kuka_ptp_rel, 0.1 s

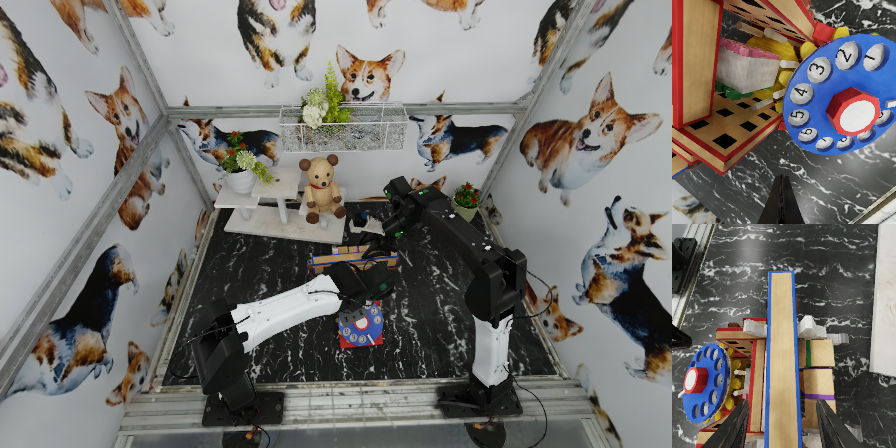R joints 24 116 113 -71 -42 -64, 352 -22 215, -9 69 -72, 100 9 -4, 49. L joints -61 95 81 -66 -20 9, 216 39 159, 39 3 -92, -85 -37 -37, 0. Camera -130 71 884, 65 -2 -76, -3 -100 0

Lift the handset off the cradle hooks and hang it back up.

R: PTP_REL {A1 -0.06, A2 -0.01, A3 0.10, A4 -0.05, A5 0.22, A6 0.20}
R: GRIP(49.9)
L: GRIP(0.3)
